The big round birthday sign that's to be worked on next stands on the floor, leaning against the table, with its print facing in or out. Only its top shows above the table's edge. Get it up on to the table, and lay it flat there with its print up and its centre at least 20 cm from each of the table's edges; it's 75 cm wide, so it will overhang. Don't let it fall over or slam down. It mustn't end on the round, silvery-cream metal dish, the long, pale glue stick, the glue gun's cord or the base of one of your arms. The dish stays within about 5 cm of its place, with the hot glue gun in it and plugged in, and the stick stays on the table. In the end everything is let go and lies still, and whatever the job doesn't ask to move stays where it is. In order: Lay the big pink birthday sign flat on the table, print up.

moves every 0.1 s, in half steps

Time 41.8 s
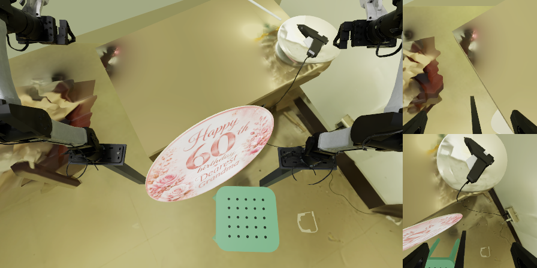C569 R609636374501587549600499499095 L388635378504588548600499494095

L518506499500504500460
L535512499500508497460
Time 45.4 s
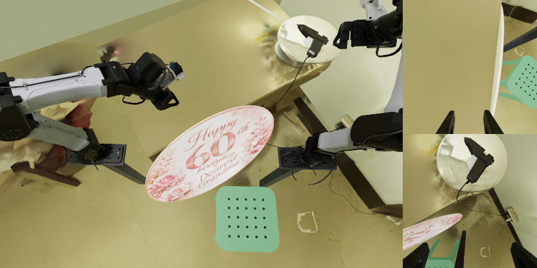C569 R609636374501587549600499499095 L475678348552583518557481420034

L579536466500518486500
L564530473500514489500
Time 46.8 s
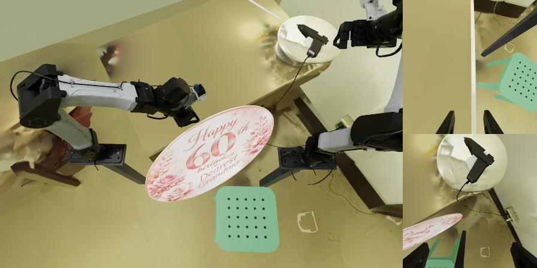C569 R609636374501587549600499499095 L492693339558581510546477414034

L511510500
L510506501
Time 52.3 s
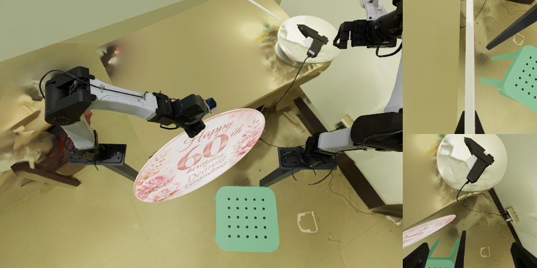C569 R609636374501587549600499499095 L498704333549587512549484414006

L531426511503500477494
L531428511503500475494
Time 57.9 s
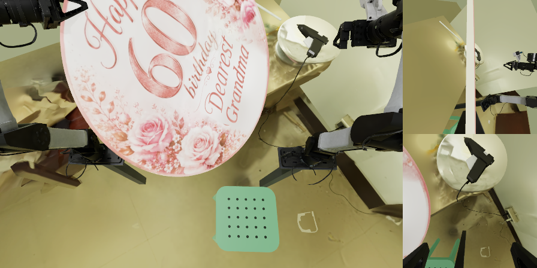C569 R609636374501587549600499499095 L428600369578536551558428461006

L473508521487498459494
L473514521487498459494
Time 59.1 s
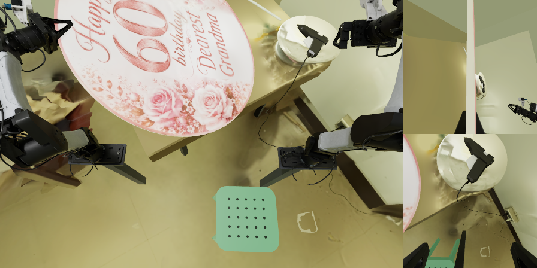C569 R609636374501587549600499499095 L400630386563525574545411492006

L493536493489512446494
L492544494486514446494
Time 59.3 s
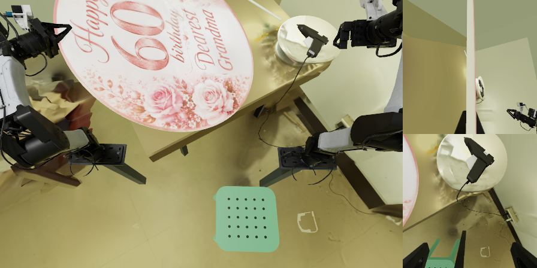C569 R609636374501587549600499499095 L396635387561523576540409495006

L492546494486514446494
L490546496486514446494
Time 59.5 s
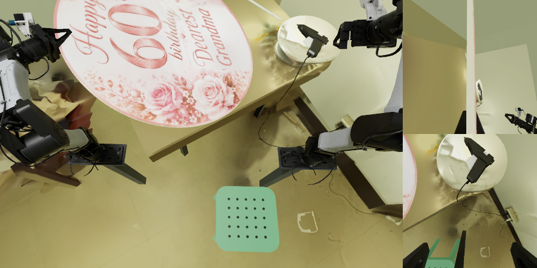C569 R609636374501587549600499499095 L392641389559521578536407498006

L493552493484512448494
L496554490484514448494
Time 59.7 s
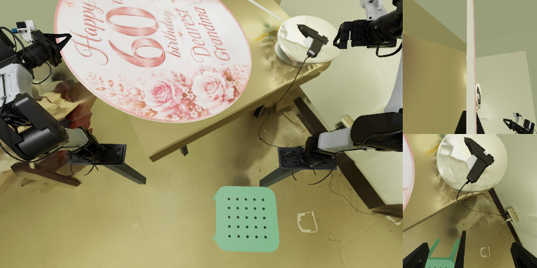C569 R609636374501587549600499499095 L390645390558520579532405501006

L497556489486514449494
L503560486487516451494
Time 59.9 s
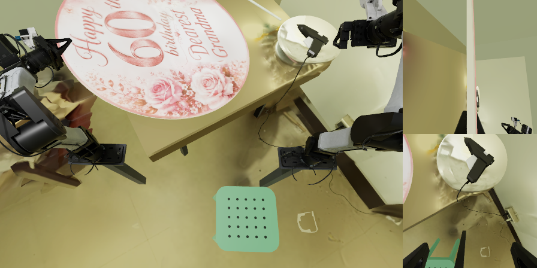C569 R609636374501587549600499499095 L386653391555519581526404504007

L507564482487516453494
L514558480490518456494
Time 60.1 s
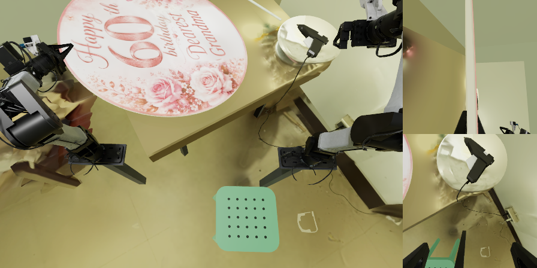C569 R609636374501587549600499499095 L383660392554518582522403507007

L523562477492520460494
L530564476494522463493
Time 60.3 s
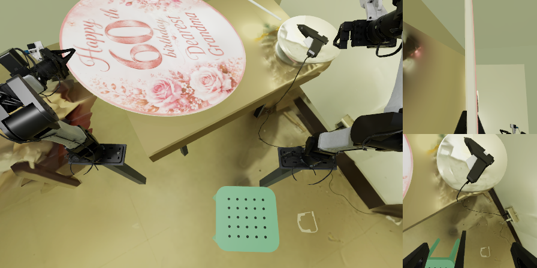C569 R609636374501587549600499499095 L382665392553518583520402508007

L535556473494524466493
L538560473494524469493
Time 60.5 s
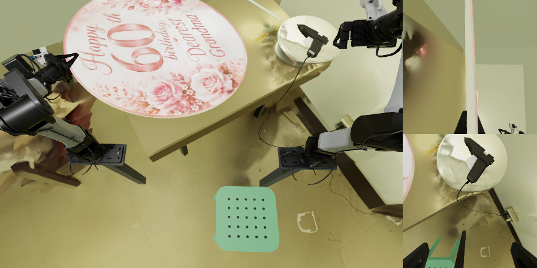C569 R609636374501587549600499499095 L382671392554516583516402508007

L537566475496524473493
L534570475496522476493
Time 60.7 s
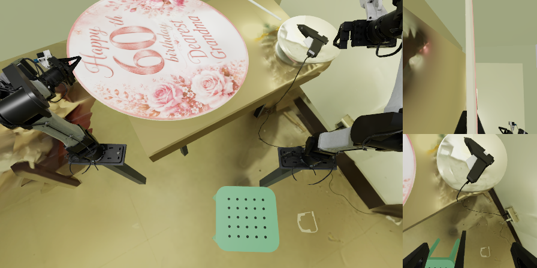C569 R609636374501587549600499499095 L383676392556514582514401507007

L534570475494520477494
L533564473494518480494
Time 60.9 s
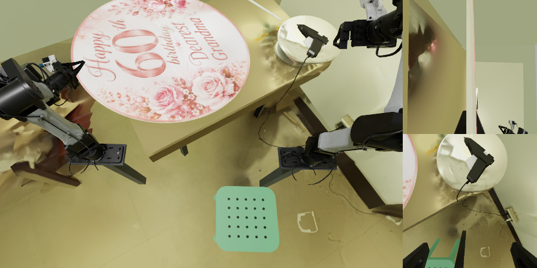C569 R609636374501587549600499499095 L383682392557514581513401508006

L531560475497518483494
L530562476497516483494
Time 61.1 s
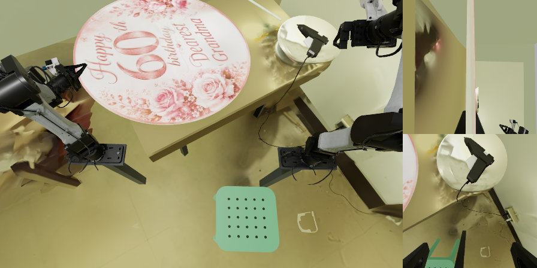C569 R609636374501587549600499499095 L383686392558513581512401507006

L531566475494516483494
L531568475494514486494
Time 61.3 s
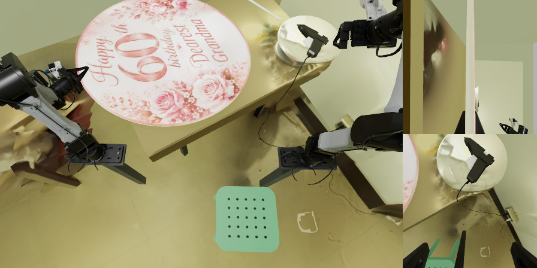C569 R609636374501587549600499499095 L383690391559512580510401507006

L530570476496512487494
L530576476494512489494
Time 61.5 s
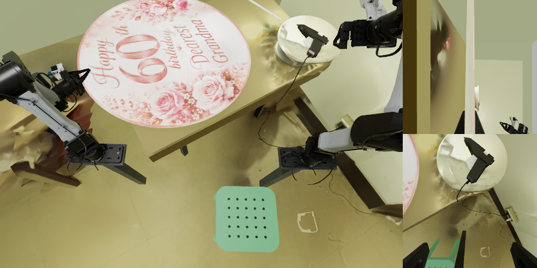C569 R609636374501587549600499499095 L383694391560510580509401506006

L530576476493510490494
L528556477493508490494
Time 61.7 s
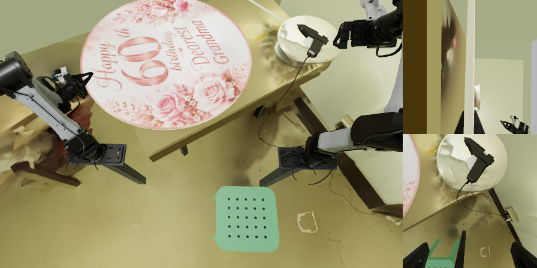C569 R609636374501587549600499499095 L384699391560510579508401506007

L525550480493508493494
L524548482493506493494
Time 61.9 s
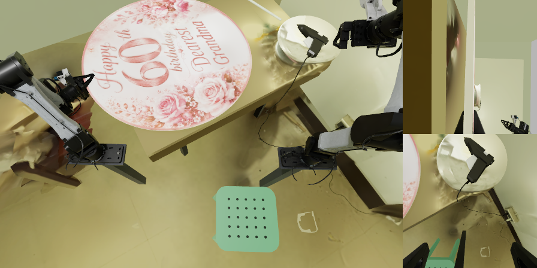C569 R609636374501587549600499499095 L384701390561510579508400506007

L524548482493506493494
L523548483493506493494
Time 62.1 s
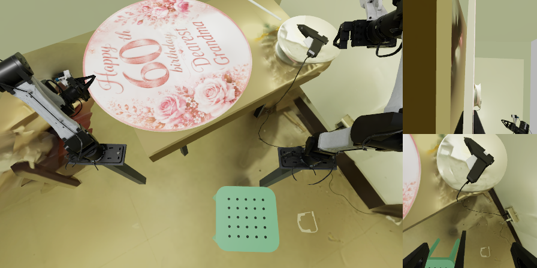C569 R609636374501587549600499499095 L384703390561509579507400506007

L521540484493506493493
L521540484492506494493
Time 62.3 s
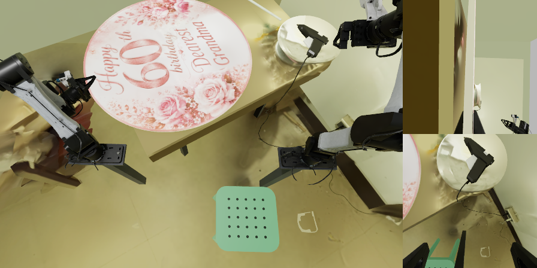C569 R609636374501587549600499499095 L384704390561509579507400505007

L523542483492506494493
L523546480492506494493
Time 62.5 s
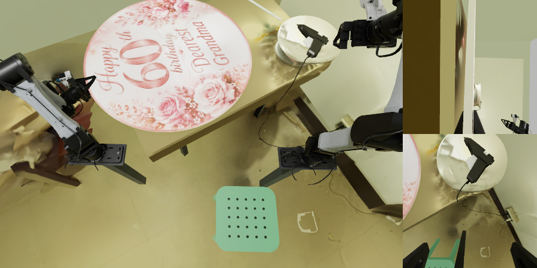C569 R609636374501587549600499499095 L384705391561508578507400505007

L523546480492504494493
L524540479492504497537
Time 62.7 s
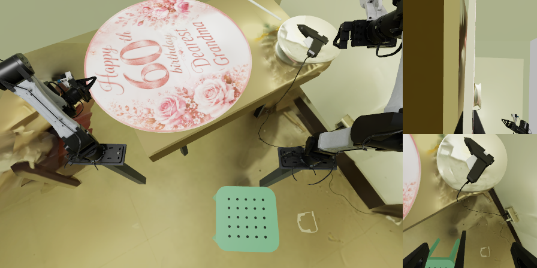C569 R609636374501587549600499499095 L384706391562508578507400505012

L524534482492504497537
L524530482490504496526
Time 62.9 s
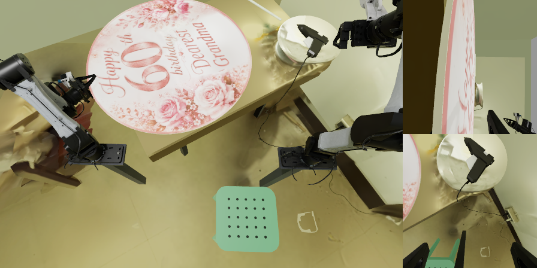C569 R609636374501587549600499499095 L384707390562508578509400504043

L521530482489504492500
L521530482487504490500
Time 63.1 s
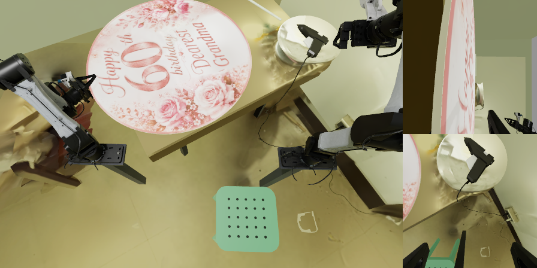C569 R609636374501587549600499499095 L384707390562508578509400503043

L521528482487502490500
L520526483487502490500
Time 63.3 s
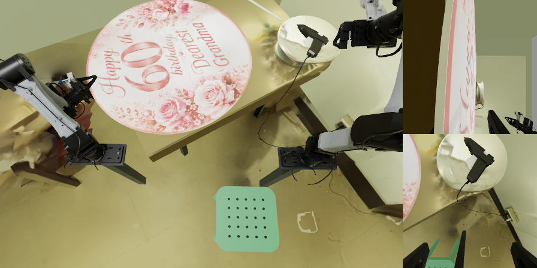C569 R609636374501587549600499499095 L385708390563509577509400504043

L514522486487502490500
L507514493492500494500
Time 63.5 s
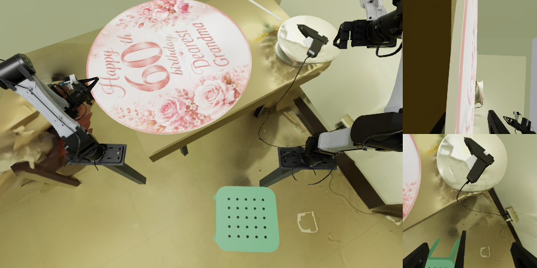C569 R609636374501587549600499499095 L387709389563509577507400507043

L501508496493500496500
L500504497
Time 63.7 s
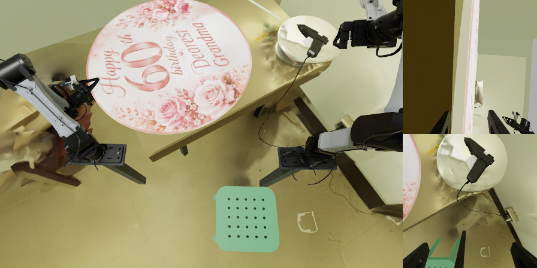C569 R609636374501587549600499499095 L387710388564510577506401508043

hold
hold
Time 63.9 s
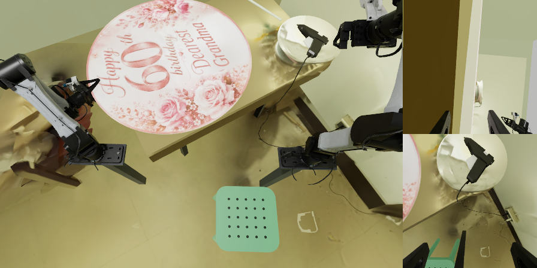C569 R609636374501587549600499499095 L387711388564511576505401510043

L497494503
L497494503
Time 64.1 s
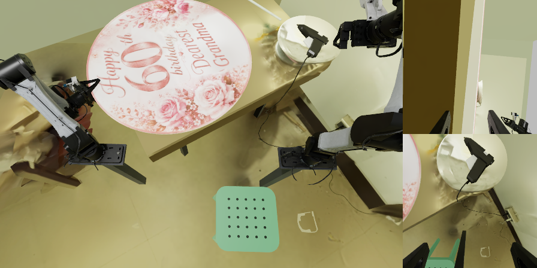C569 R609636374501587549600499499095 L387711388564511576504401510043

L497494503
L497494503
L497494503
L497494503
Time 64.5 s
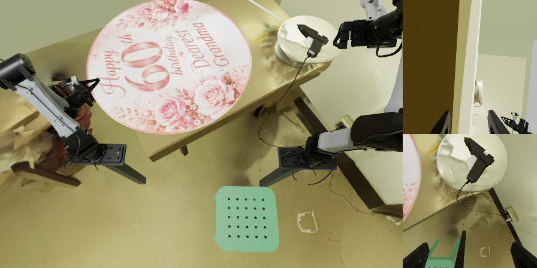C569 R609636374501587549600499499095 L387710388564511576505401510043

L499496501
hold
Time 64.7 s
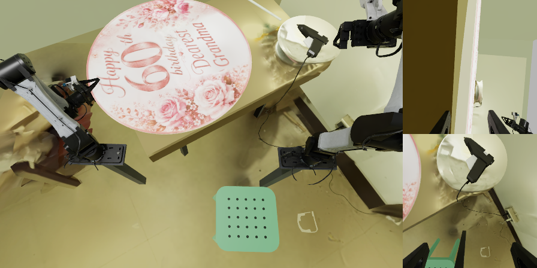C569 R609636374501587549600499499095 L387710388564510576505401509043

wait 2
L484500490500494500500
L467500482501488501500
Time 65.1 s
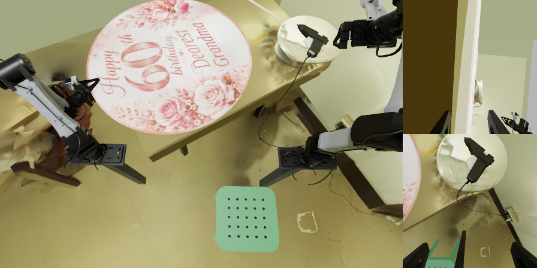C569 R609636374501587549600499499095 L387710387563511577505401510043

L446500469501478501500
L436500462501474501500
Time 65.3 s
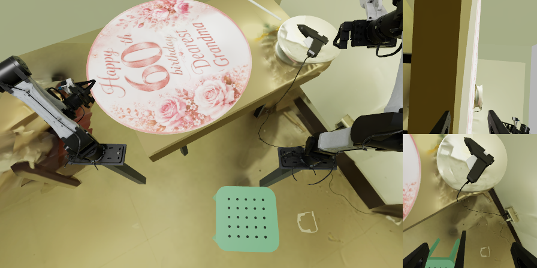C569 R609636374501587549600499499095 L383710386559511580505401510043

L443502460501478499500
L466500475503488500500
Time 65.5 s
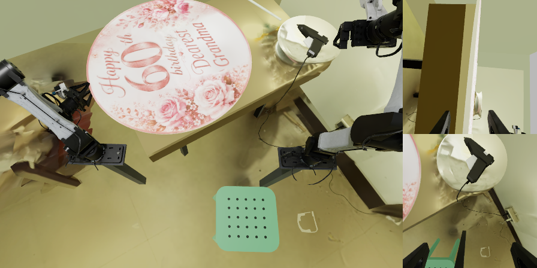C569 R609636374501587549600499499095 L376710382551511586504401510043

L476500479501492499500
L480500480501492499500
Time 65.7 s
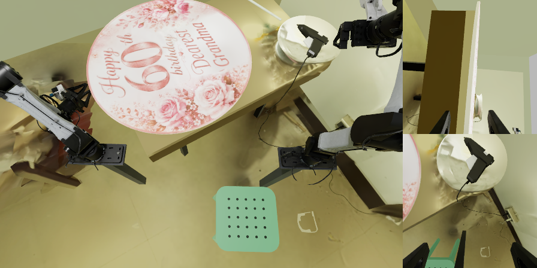C569 R609636374501587549600499499095 L375710381549510587504401510043

L477500477500490497500
L477502480500492497500
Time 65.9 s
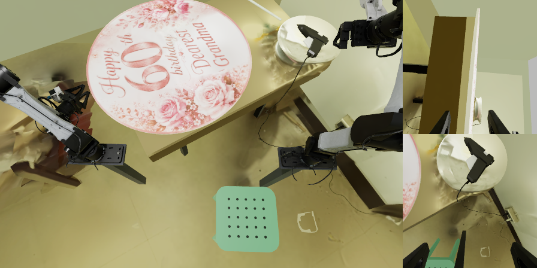C569 R609636374501587549600499499095 L372710380545510589504401510043

L483502483501494499500
L487500484501496499500
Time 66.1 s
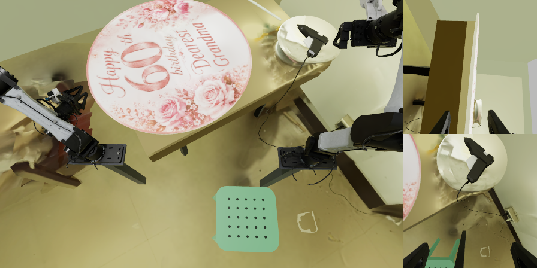C569 R609636374501587549600499499095 L371710379543510590504401510043

L487500487501496499500
L489502486500496497500
